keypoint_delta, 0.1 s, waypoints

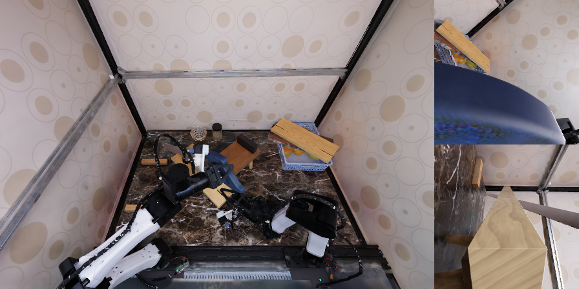R 22 752 357, -78 -1 63, 0 -100 -1, 19. L 33 521 336, 86 6 51, 35 -80 -50, 28. Camera 891, -1 76 65, 100 1 0

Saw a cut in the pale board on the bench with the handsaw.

R501502499501484500500522501 L496486503488521517507476488
